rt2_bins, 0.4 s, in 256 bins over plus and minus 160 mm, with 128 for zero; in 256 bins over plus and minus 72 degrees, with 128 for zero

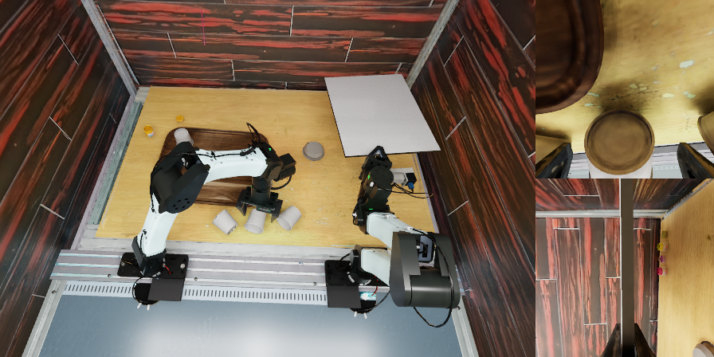R 328 -359 190, 95 -32 -5, -5 0 -100, 9. L 164 0 39, -30 6 -95, -22 -98 1, 88. Camera -190 -31 886, 50 1 -86, 3 -100 1

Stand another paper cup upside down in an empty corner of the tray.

0 128 128 128 128 128 128 255 125 133 127 130 130 128 7
